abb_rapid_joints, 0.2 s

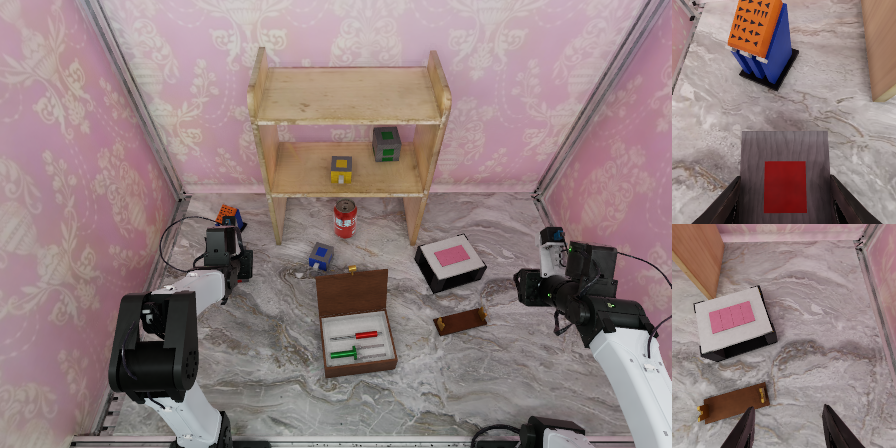R joints -7 58 50 -38 -5 -5, 298 -328 200, 71 0 -71, -1 -100 -1, 49. L joints 2 98 51 1 -8 3, 433 340 74, 68 15 -71, 8 -99 -13, 61. Camera -119 70 883, 64 1 -77, 0 -100 -1
T_ROB_R: MoveAbsJ [-6.7,57.5,50.0,-37.6,-5.2,-4.6], vmax, fine, tool0;
T_ROB_R: g_MoveTo 49.2;
T_ROB_L: MoveAbsJ [2.0,98.2,51.4,0.5,-7.8,3.0], vmax, fine, tool0;
T_ROB_L: g_MoveTo 61.0;

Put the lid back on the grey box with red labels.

T_ROB_R: g_MoveTo 49.8;
T_ROB_L: MoveAbsJ [3.4,99.2,53.9,-3.6,-4.2,2.5], vmax, fine, tool0;
T_ROB_L: g_MoveTo 56.1;
